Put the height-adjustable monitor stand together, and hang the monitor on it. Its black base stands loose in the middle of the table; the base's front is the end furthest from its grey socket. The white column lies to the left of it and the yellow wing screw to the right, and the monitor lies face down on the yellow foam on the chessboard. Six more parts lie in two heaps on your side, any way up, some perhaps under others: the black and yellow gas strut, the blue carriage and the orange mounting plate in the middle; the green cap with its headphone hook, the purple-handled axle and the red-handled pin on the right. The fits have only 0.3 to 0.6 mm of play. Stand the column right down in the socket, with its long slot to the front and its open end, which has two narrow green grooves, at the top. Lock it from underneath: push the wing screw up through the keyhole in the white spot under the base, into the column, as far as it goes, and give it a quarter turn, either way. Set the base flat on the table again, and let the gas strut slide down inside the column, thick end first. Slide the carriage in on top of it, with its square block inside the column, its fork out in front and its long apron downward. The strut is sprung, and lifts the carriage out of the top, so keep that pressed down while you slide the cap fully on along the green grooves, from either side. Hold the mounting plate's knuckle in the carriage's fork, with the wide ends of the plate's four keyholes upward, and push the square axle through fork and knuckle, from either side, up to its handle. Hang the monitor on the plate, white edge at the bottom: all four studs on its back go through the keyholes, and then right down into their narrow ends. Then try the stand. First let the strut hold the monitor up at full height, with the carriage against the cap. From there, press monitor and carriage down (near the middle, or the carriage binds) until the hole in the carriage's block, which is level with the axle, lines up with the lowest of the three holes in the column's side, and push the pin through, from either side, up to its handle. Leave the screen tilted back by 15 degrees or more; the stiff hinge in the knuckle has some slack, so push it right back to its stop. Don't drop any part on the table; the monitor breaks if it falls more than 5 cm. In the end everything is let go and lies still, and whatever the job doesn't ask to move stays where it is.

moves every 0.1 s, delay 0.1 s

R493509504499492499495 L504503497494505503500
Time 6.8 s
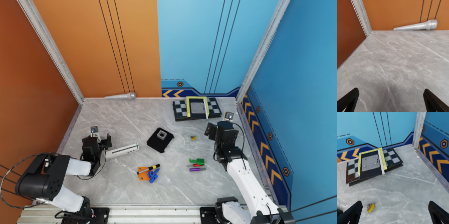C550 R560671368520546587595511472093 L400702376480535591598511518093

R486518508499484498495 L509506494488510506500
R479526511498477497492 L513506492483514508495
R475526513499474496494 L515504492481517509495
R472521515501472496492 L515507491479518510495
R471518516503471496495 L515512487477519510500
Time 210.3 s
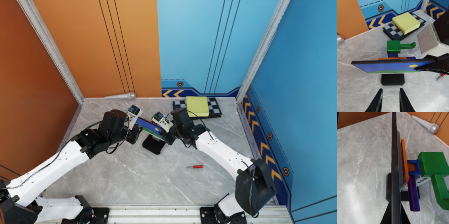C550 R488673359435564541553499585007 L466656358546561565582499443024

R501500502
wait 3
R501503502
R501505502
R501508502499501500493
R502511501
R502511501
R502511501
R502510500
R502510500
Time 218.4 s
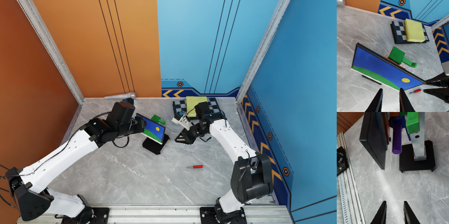C550 R509677353429570507546538580023 L470655362540567563590460485024

R526529489510478486500 L500505505484479488500
R527531489509479486500 L500506505484479489500
R527532488508479486500 L500506505483479489500
R527531490508479486500 L501506504483479489500
R527530491508480486505 L500507503483480488500
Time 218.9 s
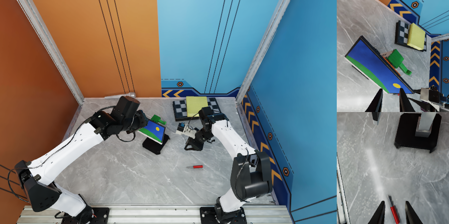C550 R522689348447585500531519593028 L472654365537571560581444516024

R528530491508480486505 L500508502483480488500
R527529491508481487500 L500508503483481488500
R526527492508482488500 L501507505484481489500
R522523495509483489500 L501507505485483490500
R518518497509485491500 L500507504486485492500
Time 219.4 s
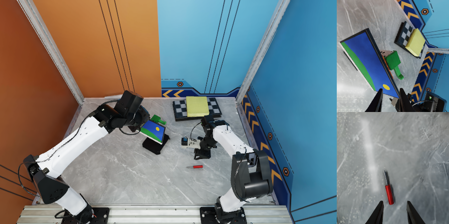C550 R534702342467594494513510599032 L474653367536574557565436542024

R514513500509487493500 L499508503487487493500
R507507503508490497500 L498508501490490496500
R505505504507492499500 L498509500491492497500
R504504503506493499500 L498509500492493498500
R503505502505494500500 L498508501492494498500
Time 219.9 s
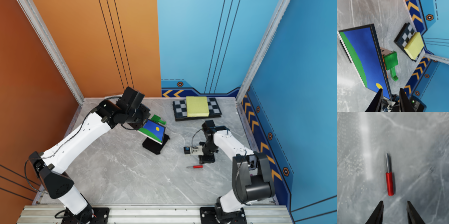C550 R541708339479598496502504600032 L475653368536576554553435555024

R502504501504494500500 L498508502493494499500
R501504502504494501500 L497508502493494499500
R501503502504495501500 L498508501494495499500
R500503502504495501500 L497508501494495499500
R499502502504496501500 L498508501494495500500
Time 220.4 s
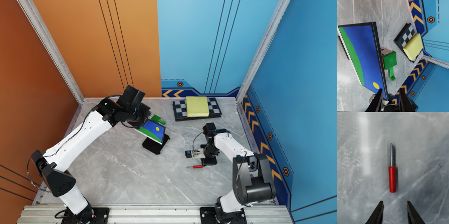C550 R544711337484599497497503600032 L476652369537576553547435560024

R497500504504496502500 L497508501494496501500
R496499504503497503500 L497508501495497501500
R494498505503498504500 L496509499495498502500
R494498504502498504500 L496509499496498502500
R494498504502498504500 L496509499496499502500
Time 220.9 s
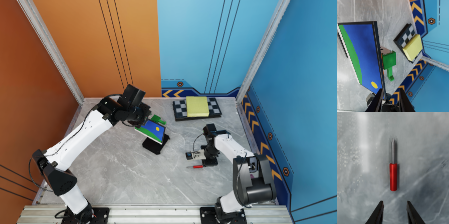C550 R545712337486599498495501600032 L476652369537577553544436563024

R494498503502499504500 L497508500497499502500
R494498503502499504500 L498506500
R494498502501499504500 L499503500
R495498501500499503500
R497499500
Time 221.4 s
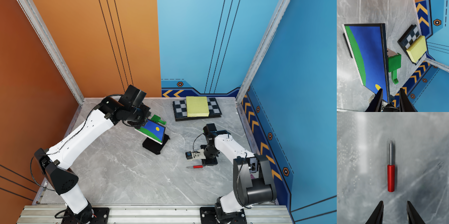C550 R544712338484599500493499600032 L475655369534579550545439566024

hold
hold
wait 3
R499506501501502500500
R499513501503503501500
R498519499502503501500
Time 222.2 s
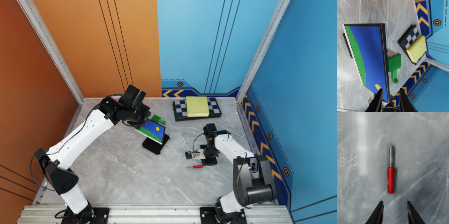C550 R544712338483598500493499600032 L475655369534579550545439566024

R498520497
R498515500
R498514500500501500500
R498514498
R498515497
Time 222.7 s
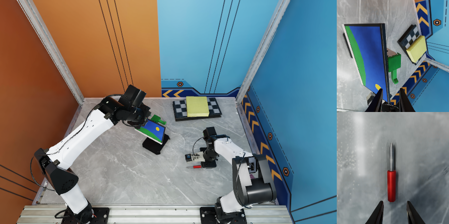C550 R544717338482598502494497600032 L475655369534579550545439566024

R498515496
R498515496498501500500
R498515496
R498512496
R498509496
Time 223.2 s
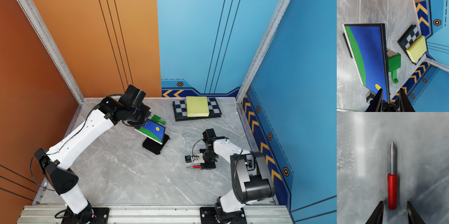C550 R544720337482598502494497600032 L475655369534579550545439566024

R498506497
R498506496
R498506495497501499500
R498506495497501499500
R498506495
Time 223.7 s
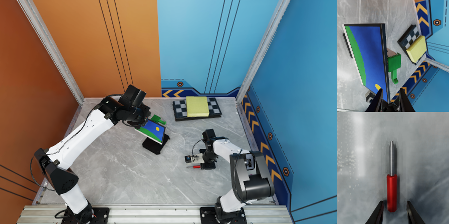C550 R543721337482598501494498600032 L475655369534579550545439566024

R500504497
R500502499
hold
hold
R500501499500500500467
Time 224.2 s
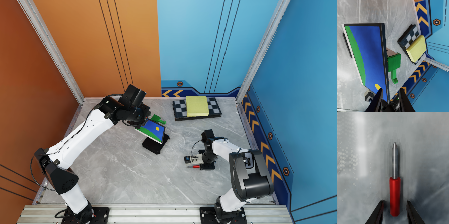C550 R543722336482598500495499600032 L475654369535579550545439565024

R500501499500500500467
R500501501501500500487
R501501502501500500488
R501501502501499500488
R500501502501499500488
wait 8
R501489499499501499490
R501477497498503499490
R492475505499511500490
R483475517502518501490
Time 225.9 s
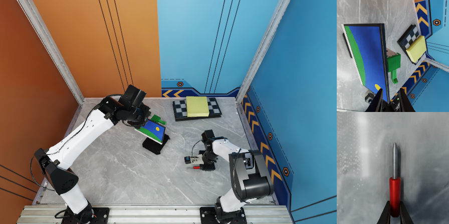C550 R543721335482598498498502600012 L475654369535579550545439565024

R474482523503523502490
R473488524503526502490
R480492520502521502490
R482496519503517502490
R484498519503513502490
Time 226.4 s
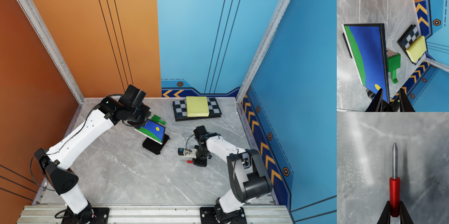C550 R534717340481598503520501598013 L475654369535579550545439565024

R485497518504509501490
R491500516504505501490
R496502514504503500490
R498504512504501500490
R499505509503500500490
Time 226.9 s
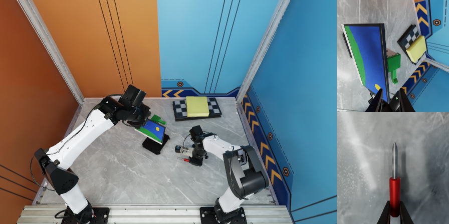C550 R530718342480598504527501596013 L475654369535579550545439565024

R500505507
R501506504
R501507502
R501506503
R501504504
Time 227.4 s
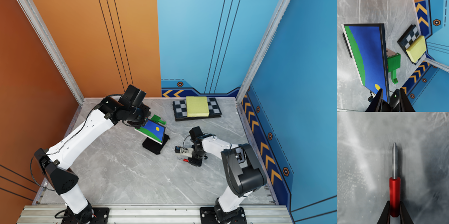C550 R529722343480598505528501596013 L475654369535579550545439565024

R501501505
R501500504
R501500503
R501500503
R501500503
R501500503
R501500503
R502501500499499498516
R503501497498499498516
R504489496498499499514
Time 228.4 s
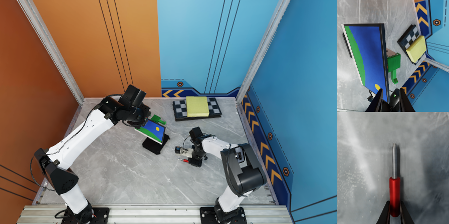C550 R529722343480598506528500596020 L475654369535579550545439565024

R506476494497499499500
R503468499500498504500
R497461508506497510500
R494467512510497517500
R492476512511497522500
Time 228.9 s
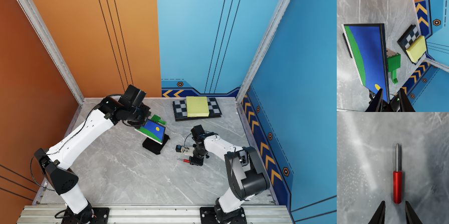C550 R530716342476597505527502596027 L475654369535579550545439565024

R491483510511497526500
R489486507511496528500
R488484508513495528505
R488482510514495529505
R490482511514496527505
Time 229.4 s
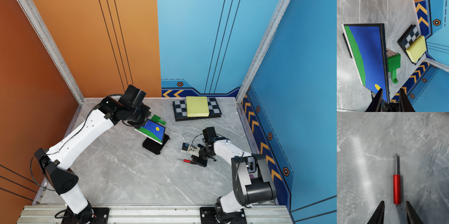C550 R529714342450586511528504596030 L475654369535579550545439565024

R492484510514497526500
R493486508513498525500
R494488506512498525500
R495490506511498525500
R495491506510499524500
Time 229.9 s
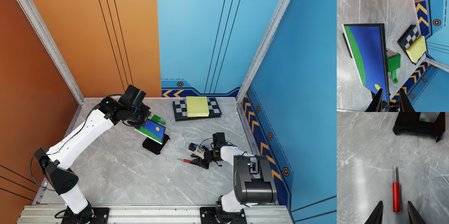C550 R528713342427566518528504596033 L475654369535579550545439565024

R496490506509498518500
R496488506509498512500
R497488507508498507500
R499491505506499504500
R500493504504499503500
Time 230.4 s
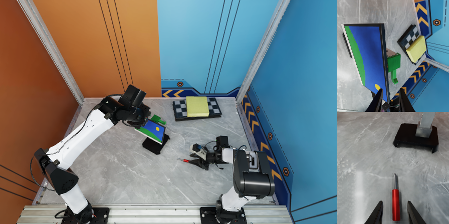C550 R527713343418552521527504596033 L475654369535579550545439565024

R501494503504499502500
R501495503503500501500
R501497502
R500497502
R500498501
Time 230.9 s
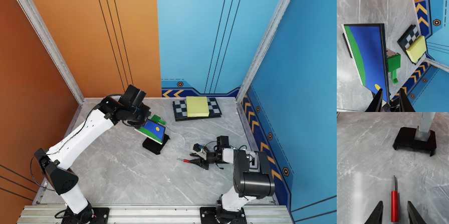C550 R527712344416550522526502596033 L475654369535579550545439565024

R500498501
R500498501
hold
hold
hold
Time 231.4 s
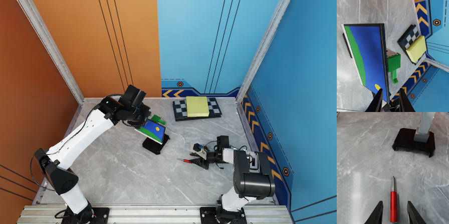C550 R527711344416550522526501596033 L475654369535579550545439565024

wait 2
R499507502501499500500
R498513503503499500500
R498520501
R498523498499499500500
R498519499
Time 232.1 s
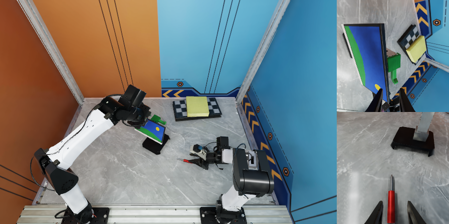C550 R527714344417550524526499596033 L475654369535579550545439565024

R498515500
R498514498
R497514496498499500500
R497514496497499500500
R497514496497499500500
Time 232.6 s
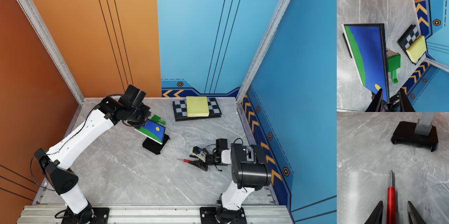C550 R527718345417550524527498596033 L475654369535579550545439565024

R497515495496499500500
R497513494496499500500
R497510495497499500500
R497507495
R497507495
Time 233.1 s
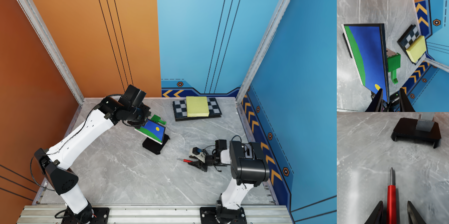C550 R527721345416550524526499596033 L475654369535579550545439565024

R497507495497499500500
R497507495497499500500
R498506496
R499503497
R500502499
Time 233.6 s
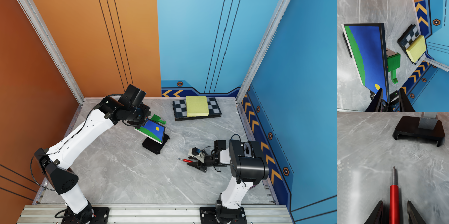C550 R527722344416550522526501597033 L475654369535579550545439565024

R500502499
R500502499
hold
hold
R501501500500500499466
R501501500500500499466
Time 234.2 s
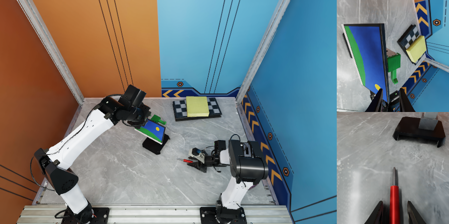C550 R526722344416549522525501597024 L475654369535579550545439565024

R501501500500501499486
R501501500500501499488
R501501500500501499488
R501501500500501499488
hold
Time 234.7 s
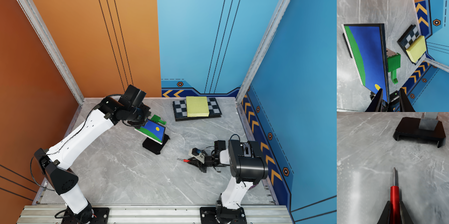C550 R526722344416549522526501597012 L475654369535579550545439565024

hold
hold
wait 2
R501490499496502499490 L502505504501499499491
R501479497492503500490 L504511507502497498491
R497468506490508501490 L504514508501497498492
